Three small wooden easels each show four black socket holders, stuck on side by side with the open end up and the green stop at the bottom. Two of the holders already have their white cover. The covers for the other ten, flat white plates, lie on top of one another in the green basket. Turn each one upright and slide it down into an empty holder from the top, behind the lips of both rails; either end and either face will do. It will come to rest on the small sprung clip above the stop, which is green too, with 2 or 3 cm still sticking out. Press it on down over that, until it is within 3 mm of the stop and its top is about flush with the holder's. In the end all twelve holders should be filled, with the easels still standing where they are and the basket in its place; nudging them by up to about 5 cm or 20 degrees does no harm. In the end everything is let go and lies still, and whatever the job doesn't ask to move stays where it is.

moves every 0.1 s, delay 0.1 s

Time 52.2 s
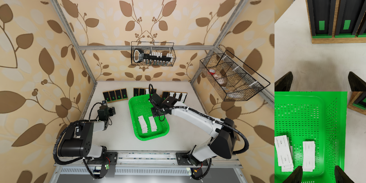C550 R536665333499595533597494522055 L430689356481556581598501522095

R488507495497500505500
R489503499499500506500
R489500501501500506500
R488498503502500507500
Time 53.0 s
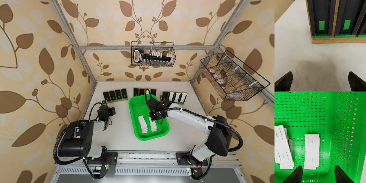C550 R534674328500597523597495524055 L430689356481556581598501522095

R489493506503501506500
R490491506504501506500
R491490506504501506500
R491489506504500506500
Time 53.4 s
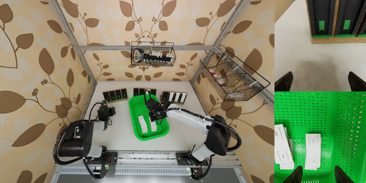C550 R534675327499597522597495524055 L430689356481556581598501522095

R492488507504500506500
R491488507504501506500
R492489507504501506500
R494489506503500505500
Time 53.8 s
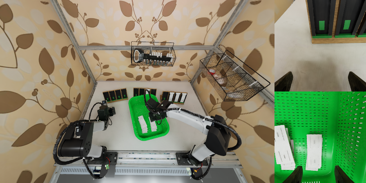C550 R533676328498597523597496524055 L430689356481556581598501522095

R496490505503500504500
R498490503502500503500
R499491503502500502500
R499493503
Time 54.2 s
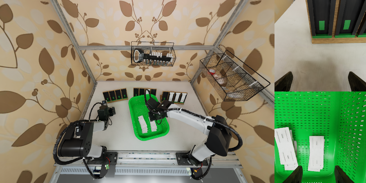C550 R532674328495597525597499523055 L430689356481556581598501522095

R500497502
hold
hold
hold
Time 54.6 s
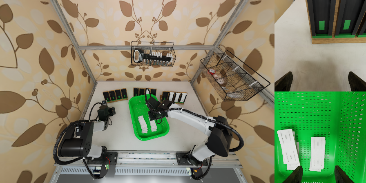C550 R531673329494596526597500523055 L430689356481556581598501522095

R500507502
R499513505
R497525511
R497536515
R498538512
R499540510
